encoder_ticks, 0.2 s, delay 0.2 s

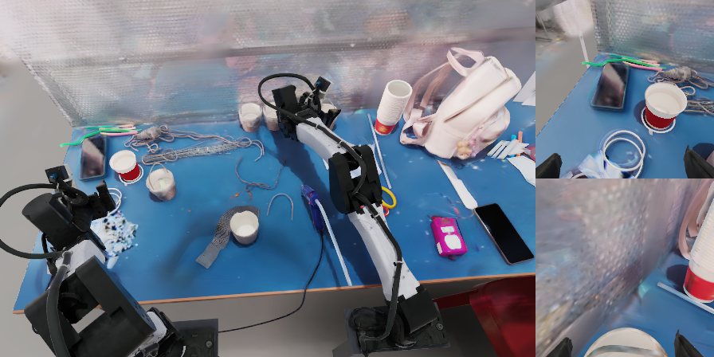R joints 20 159 139 -22 69 40, 635 -192 92, 57 -78 -25, -80 -59 1, 71. L joints 40 78 32 21 23 9, 339 461 153, 90 25 -37, 27 -96 1, 88. Camera -95 36 828, 54 -2 -84, -7 -100 -1
2281,3858,3625,1799,2836,2501,71,2503,2931,2415,2291,2313,2153,88

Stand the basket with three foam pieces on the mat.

2281,3860,3621,1797,2833,2492,63,2503,2931,2415,2291,2313,2153,87
